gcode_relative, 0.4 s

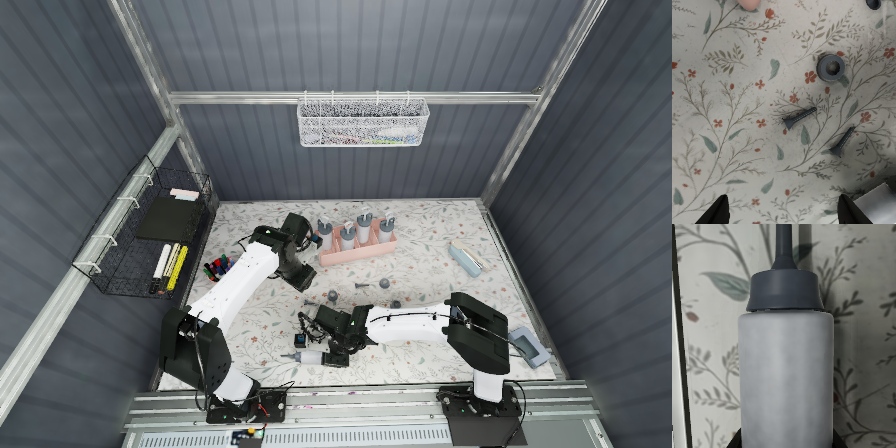R 118 98 32, -4 37 -93, 100 -2 -5, 43. L 288 170 167, 19 -13 -97, -62 -79 -2, 61. Camera -127 74 900, 64 -1 -77, -2 -100 0

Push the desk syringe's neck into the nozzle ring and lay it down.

T1 G91 G1 X0.2 Y0.5 Z1.4 A-0.2 B0.0 C-0.1 S41.5
T2 G91 G1 X8.3 Y-16.2 Z-12.4 A2.2 B2.1 C-6.5 S62.0
